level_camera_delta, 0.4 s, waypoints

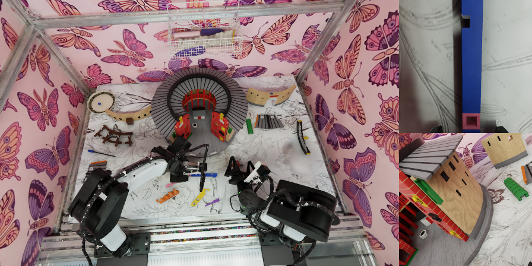R 155 762 246, -2 13 99, 83 55 -6, 88. L -71 850 220, 26 96 1, 1 1 -100, 38. Camera 869, -1 90 44, 100 1 0

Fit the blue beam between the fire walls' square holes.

R500500500500500500499 L504509499500500501499
